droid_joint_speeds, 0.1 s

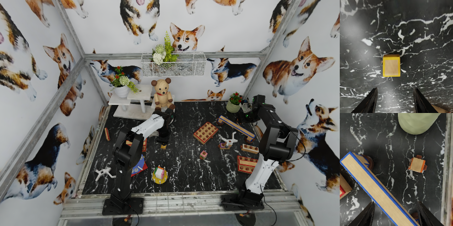R joints -19 114 93 -46 -11 -19, 459 -423 114, 43 5 -90, 6 -100 -3, 61. L joints -31 117 94 -64 3 -106, 338 90 75, 1 -6 -100, 96 -27 3, 50. Camera -130 71 884, 65 -2 -76, -3 -100 0

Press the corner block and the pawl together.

[-0.05, 0.29, 0.26, 0.00, 0.13, 0.22, 0.34, 0.00, 0.00, -0.01, 0.01, 0.00, 0.02, 0.46]
